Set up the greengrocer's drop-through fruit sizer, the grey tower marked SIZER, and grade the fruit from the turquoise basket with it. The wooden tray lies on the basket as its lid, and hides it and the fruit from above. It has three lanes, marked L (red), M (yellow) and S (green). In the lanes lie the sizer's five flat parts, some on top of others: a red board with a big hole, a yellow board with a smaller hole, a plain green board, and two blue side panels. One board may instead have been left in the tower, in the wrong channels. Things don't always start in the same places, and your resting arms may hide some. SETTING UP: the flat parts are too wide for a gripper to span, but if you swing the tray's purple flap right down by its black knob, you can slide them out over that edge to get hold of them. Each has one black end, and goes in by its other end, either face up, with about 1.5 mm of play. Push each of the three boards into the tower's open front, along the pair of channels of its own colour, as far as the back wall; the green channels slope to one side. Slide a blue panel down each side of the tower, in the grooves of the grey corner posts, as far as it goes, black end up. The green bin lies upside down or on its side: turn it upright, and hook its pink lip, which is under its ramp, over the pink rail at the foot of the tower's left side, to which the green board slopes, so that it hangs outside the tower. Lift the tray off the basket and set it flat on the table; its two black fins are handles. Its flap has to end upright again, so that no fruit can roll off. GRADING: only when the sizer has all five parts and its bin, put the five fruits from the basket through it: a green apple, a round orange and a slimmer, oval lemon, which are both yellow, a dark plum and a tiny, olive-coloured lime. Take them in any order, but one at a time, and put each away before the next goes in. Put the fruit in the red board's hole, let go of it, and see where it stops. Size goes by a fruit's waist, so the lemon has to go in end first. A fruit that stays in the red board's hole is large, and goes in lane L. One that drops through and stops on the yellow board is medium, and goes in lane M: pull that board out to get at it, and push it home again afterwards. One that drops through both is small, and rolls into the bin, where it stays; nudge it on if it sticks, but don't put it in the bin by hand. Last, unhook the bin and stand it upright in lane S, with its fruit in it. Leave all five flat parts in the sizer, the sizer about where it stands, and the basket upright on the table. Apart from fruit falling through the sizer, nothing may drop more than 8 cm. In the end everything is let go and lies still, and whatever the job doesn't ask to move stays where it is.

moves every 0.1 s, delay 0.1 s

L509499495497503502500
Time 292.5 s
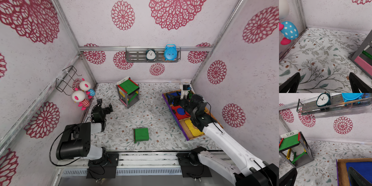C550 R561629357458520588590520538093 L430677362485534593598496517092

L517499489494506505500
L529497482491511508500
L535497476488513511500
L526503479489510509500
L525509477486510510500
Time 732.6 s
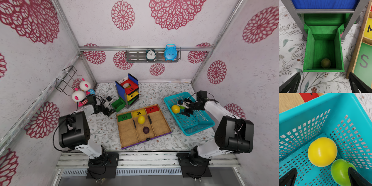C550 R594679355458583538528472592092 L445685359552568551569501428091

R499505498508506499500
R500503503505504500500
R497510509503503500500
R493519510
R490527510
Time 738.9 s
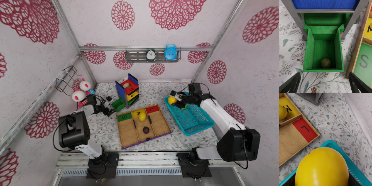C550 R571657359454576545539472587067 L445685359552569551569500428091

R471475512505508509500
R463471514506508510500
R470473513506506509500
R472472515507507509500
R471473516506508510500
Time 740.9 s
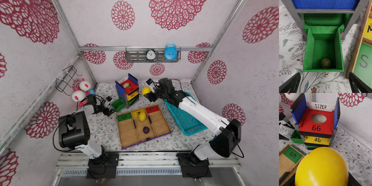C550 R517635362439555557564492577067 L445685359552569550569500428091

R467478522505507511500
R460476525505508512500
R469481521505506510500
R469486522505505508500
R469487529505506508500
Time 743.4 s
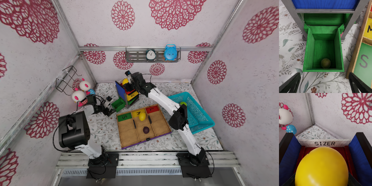C550 R478640390437546563571500571067 L445685359552569550569500428091

R495512511504501502500
R496504510504501503500
R496502509504501502500
R497502509504501502500
R497503509504501502500
R497503509504501502500
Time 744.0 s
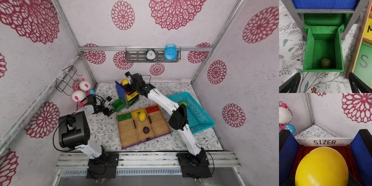C550 R477643391437546563571500571067 L445685359552569550569500428091

R497504508503501502500
R498505507
R499505505
R500504503
R500503501
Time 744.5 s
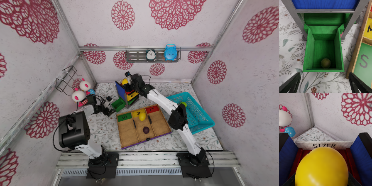C550 R476643392436542564571500570067 L445685359552569550569500428091

R500503500
R500503500
R501503500
R501502500
R500503500
R500502499
R500502499
R501502500
R501502500
R501502500
R500502499
R501502500
R501502500
hold
R500502499
R500502499500500499518
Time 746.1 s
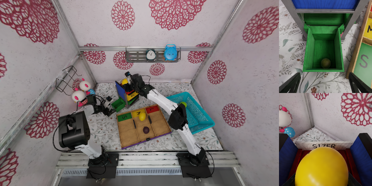C550 R476643393436542565571500570067 L445685359552569550569500428091

R500502500500500499518
R501501500500500500510
hold
hold
hold
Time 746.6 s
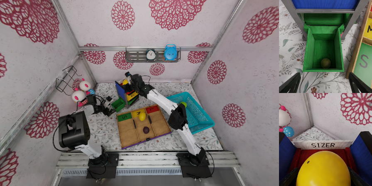C550 R476644393437542565572500570084 L445685359552569550569500428091

hold
hold
hold
R500499498
R500499498
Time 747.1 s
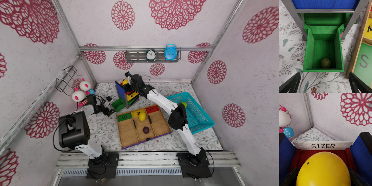C550 R476643393437541565572500570084 L445685359552569550569500428091

R501499498
R501499498
R501500498
R500500498
R501500498
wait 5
R501500499499500499495
R501500499499500499495
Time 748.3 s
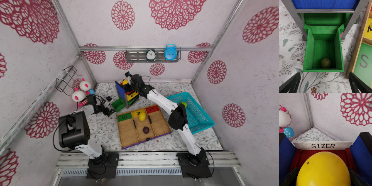C550 R476643393436541565572500570083 L445685359552569550569500428091

R500499499500500499494
R500499500500500499494
R499499501500500500494
R499498501501500500494
R498497502501500501494
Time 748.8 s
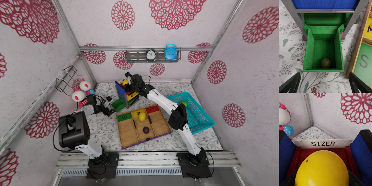C550 R477644392437544565572499570073 L445685359552569550569500428091

R498497502501500501494
R498497502501500502494
R497497503502500502494
R497497503502500502494
R497497503502500502495
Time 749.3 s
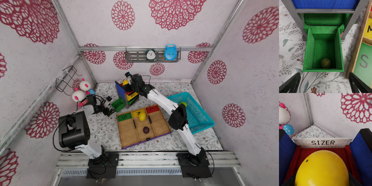C550 R477644392438545564572499570068 L445685359552569550569500428091

R497497503502500502495
R497497503502500502507
R497497503
R498497503
R499498501
hold
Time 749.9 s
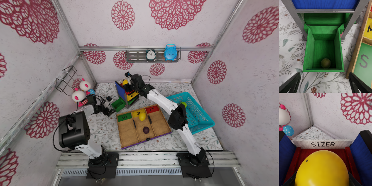C550 R476644393437543565572499570068 L445685359552569550569500428091

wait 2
R502485498502500502500
R505472495503500504500
R507457492505500505500
R509442489507500507500
R510435487508500508500
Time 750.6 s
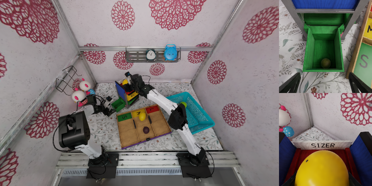C550 R476644393437542565572499570068 L445685359552569550569500428091

R511430487508500508500
R510437488508500507500
R509447489506500506500
R508454489505500505500
R509455489505500505500
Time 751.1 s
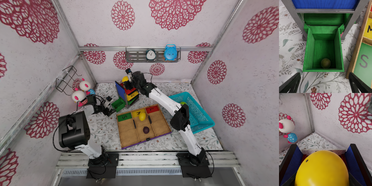C550 R477633391435536567571499570068 L445685359552569550569500428091

R509452489505500505500
R510450488506500506500
R512453485503500504500
R515458483501500501500
R524467473497500498500
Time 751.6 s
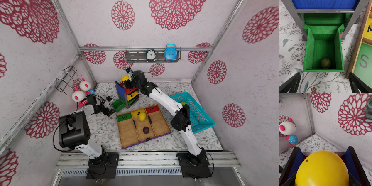C550 R478630390435535567571499570068 L445685359552569550569500428091

R532475465495500496500
R529476467496500497500
R530476466
R531481466500500501500
R535491462
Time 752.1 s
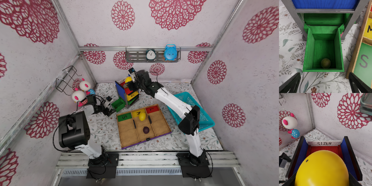C550 R487628381437543565572499570068 L445685359552569550569500428091

R535487465500501501500
R535483467501502502500
R535483469501503503500
R535495476496507501500
R535505483492510499500
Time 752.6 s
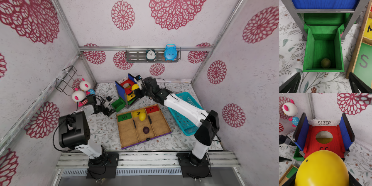C550 R498634369440549563572499570068 L445685359552569550569500428091

R530506490492511498500
R534519491488513495500
R538523491485515493500
R535517492488513494500
R537519492487514493500
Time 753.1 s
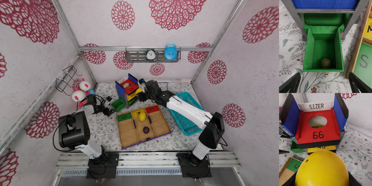C550 R505641365447559561578503563068 L445685359552569550569500428091

R539524490485515492500
R535521491487513493500
R537526491486514492500
R538531490484515491500
R534529491486513492500
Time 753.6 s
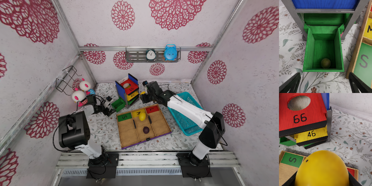C550 R515650364461572557586506551068 L445685359552569550569500428091

R536535490484514490500
R538540490482515489500
R534536490484513490500
R536537489483514490500
R538536488483515489500
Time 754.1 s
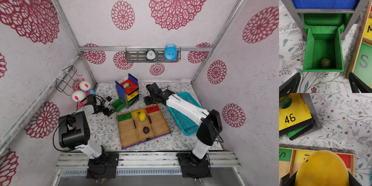C550 R524661362474584548592506538068 L445685359552569550569500428091

R533529489486513490500
R532533489486512490500
R531535489487511491500
R527536490489510492500
R525539490491508493500
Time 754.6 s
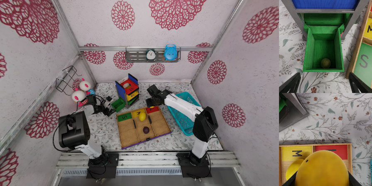C550 R531673361486591538596504527068 L445685359552569550569500428091

R519536492494506494500
R515529495497505496500
R511522499499504497500
R510513499499504498500
R510511499499504498500
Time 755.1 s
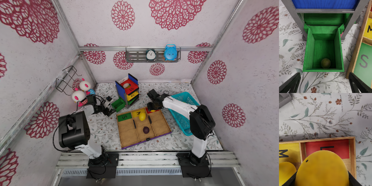C550 R534685358490594533597502524068 L445685359552569550569500428091

R511511498499503497500
R512513497499503497500
R512514496498503496500
R512514496498503496500
R511513497498503497500
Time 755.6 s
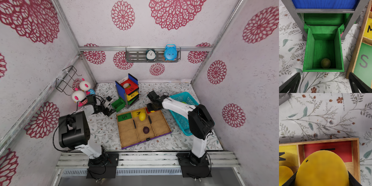C550 R533688359490594534597502524068 L445685359552569550569500428091

R512511496498503497500
R512508496498503496500
R512506496498503496500
R512505496498503496500
R512504495498503496500
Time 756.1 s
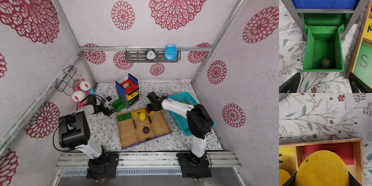C550 R533691359490593534597502524068 L445685359552569550569500428091

R512504495498503496500
R513504495498503496500
R511504495498503497500
R509502496498502497500
R506500497
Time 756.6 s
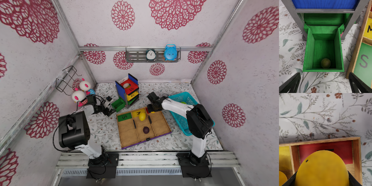C550 R535692359492594533598500522068 L445685359552569550569500428091

R503498498
R501498499
R500497500
R499497501
R499497501
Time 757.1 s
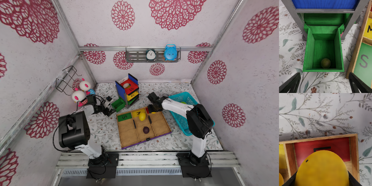C550 R537692358494595532598499521068 L445685359552569550569500428091

R499497501
R499497501
R499497501
R499497501
R499497501
R499497501
R499497501
R499497501
R499497501
R498497501
R498497501
R499497501500500501522
R498497501500500501522
R498498501500500501513
R498498501
R498498500
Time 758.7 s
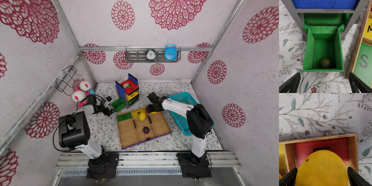C550 R537692358494595532598499521089 L445685359552569550569500428091

R499498500
hold
hold
R499488500502500502500
R498476501504500503500
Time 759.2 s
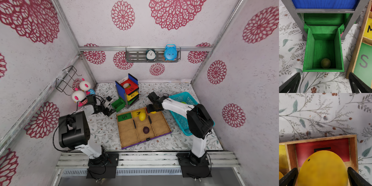C550 R536691358494594532598499521089 L445685359552569550569500428091

R499460501504500503500
R500450501503500502500
R502443499
R506442495
R523453497497495494500
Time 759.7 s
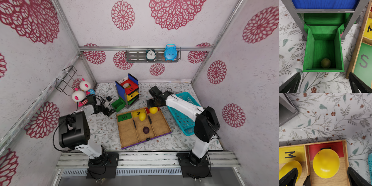C550 R535674360489591539598503521089 L445685359552569550569500428091

R539464501496491490500
R550487504496487487500
R551503505497484486500
R545512504497482487500
R541516503498481488500
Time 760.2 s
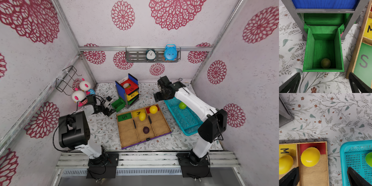C550 R550657365493591540596496528090 L445685359552569550569500428091

R540515505499480489500
R539514506500480489500
R539512507502480490500
R539511507502480490500
R538512505502480490500
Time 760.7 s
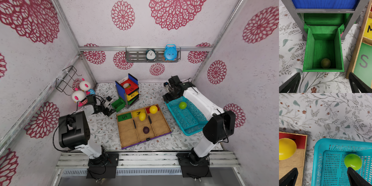C550 R569660367498592538588484544090 L445685359552569550569500428091

R538511505502480490500
R538512502502479489500
R537512501502480489500
R537512500502479489500
R538512499502479489500
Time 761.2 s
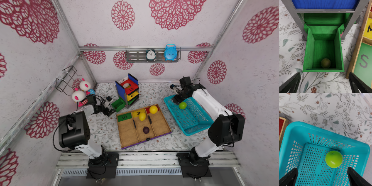C550 R585662368502592540577474558090 L445685359552569550569500428091

R536512498501480490500
R534517496501480490500
R532521495500481490500
R528524494500482490500
R516518498500485493500
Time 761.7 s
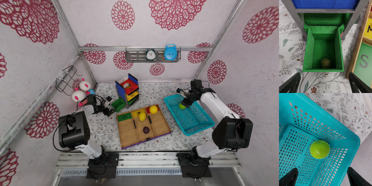C550 R604666366506591541560464571090 L445685359552569550569500428091

R505520501501489496500
R498522503501492498500
R497527501500494500500
R498526501500496500500
R498523503500497500500
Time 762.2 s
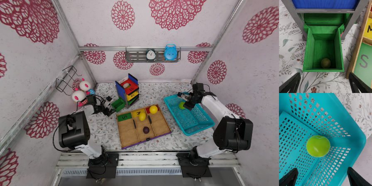C550 R607672365507590542551460576090 L445685359552569550569500428091

R498521503
R498521502
R499523500
R499525499498498501500
R499525499497498501500
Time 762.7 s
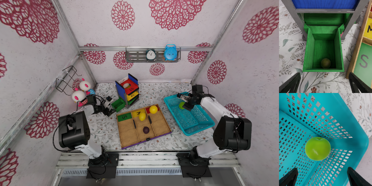C550 R608674366507589545550458576090 L445685359552569550569500428091

R498522499497498501500
R497520499497498501500
R497520498497498501500
R497521497496498501500
R497520497496498501500
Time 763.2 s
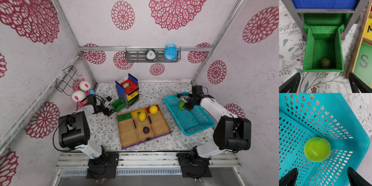C550 R608675366507589546550457575090 L445685359552569550569500428091

R497519498496498501500
R497517498496499501500
R498513498497499501500
R498506499
hold
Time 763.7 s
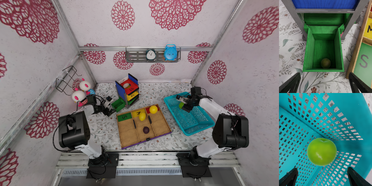C550 R608680365506590542549460577090 L445685359552569550569500428091

hold
hold
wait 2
R501500500500496500500
R502500499500492500500
R503499499500487500500
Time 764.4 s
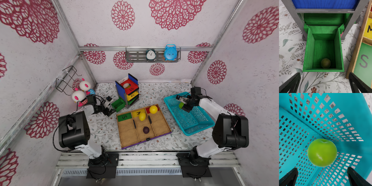C550 R607680365505590543549460578090 L445685359552569550569500428091

R505499499500484500500
R503499499500487500500
R500500500500491500500
R498509504500495500500
R499518508
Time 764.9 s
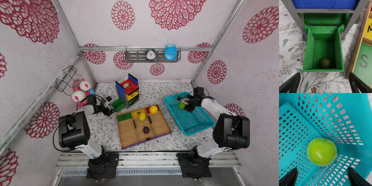C550 R608680365499590544537460584090 L445685359552569550569500428091

R499524510
R499524510
R500518510
R500509509
R500507507
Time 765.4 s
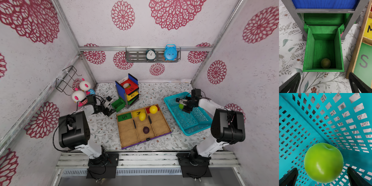C550 R609688368498591542536461585090 L445685359552569550569500428091

R499507506
R499509504
R499511504
R499510504
R498510504
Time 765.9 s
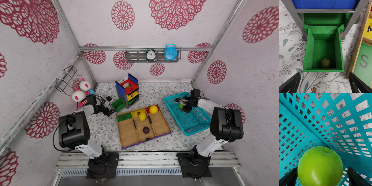C550 R609691370499590544536460584090 L445685359552569550569500428091

R498508503
R498505502
R498503501
R498502500
R498502499
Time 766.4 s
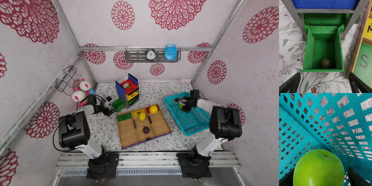C550 R609693371499590544536459584090 L445685359552569550569500428091

R497503499
R498503499
R498502499
hold
hold
hold
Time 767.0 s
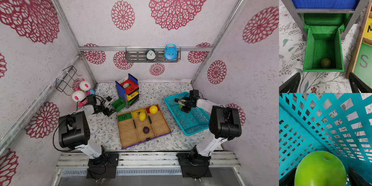C550 R608694371498590544535460585090 L445685359552569550569500428091

R501500499499500500495
R501500499499500500495
R500500499499500500494
R500500500499500500494
R501500500500500500494
R501500500500500500494
